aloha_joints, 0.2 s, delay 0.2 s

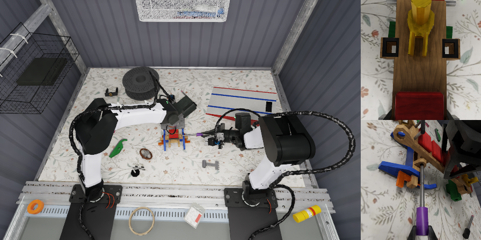R joints 6 92 19 29 -60 -89, 258 -131 49, 27 90 -36, 71 7 70, 12. L joints -52 112 80 -40 -24 -54, 314 10 56, 49 4 -87, 9 -100 0, 48. Camera -189 -47 818, 56 3 -83, 3 -100 -1
[-0.914, 1.961, 1.391, -0.703, -0.413, -0.940, 0.51, 0.113, 1.614, 0.340, 0.507, -1.041, -1.549, 0.13]

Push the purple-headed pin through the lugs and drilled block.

[-0.914, 1.961, 1.391, -0.703, -0.413, -0.940, 0.05, 0.113, 1.614, 0.340, 0.507, -1.041, -1.549, 0.00]
